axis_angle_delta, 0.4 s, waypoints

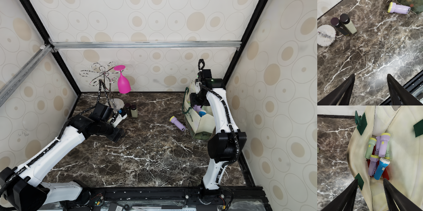R 420 -289 246, 38 0 -92, 3 -100 1, 57. L 271 140 199, 37 -30 -88, -63 -77 0, 71. Camera -120 -59 878, 64 -2 -77, -1 -100 1

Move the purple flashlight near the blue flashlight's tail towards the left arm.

right position: 1.9 6.4 3.4; rotation: -0.26 -0.84 0.47 22.3; gripper: 5.6
left position: 0.0 -0.1 0.0; rotation: 0.10 -0.73 -0.68 0.2; gripper: 7.0
